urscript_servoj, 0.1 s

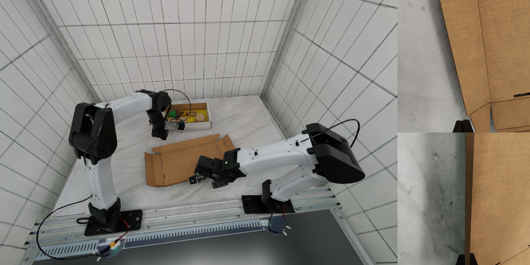R joints 76 77 37 -36 24 -31, 144 -102 32, 46 6 -89, 88 15 46, 2. L joints -27 114 93 -67 4 64, 336 116 82, 0 -8 -100, -100 2 0, 0. Camera -164 -1 675, 66 -7 -75, -11 -99 0
servoj([1.3337, 1.3492, 0.6429, -0.6341, 0.4243, -0.5493]) # right
rq_move(249) # right
servoj([-0.4784, 1.9833, 1.6212, -1.1736, 0.0718, 1.1152]) # left
rq_move(255) # left

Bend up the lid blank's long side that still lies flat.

rq_move(255) # right
servoj([-0.4902, 2.1444, 1.7670, -1.2189, 0.0055, 1.0929]) # left
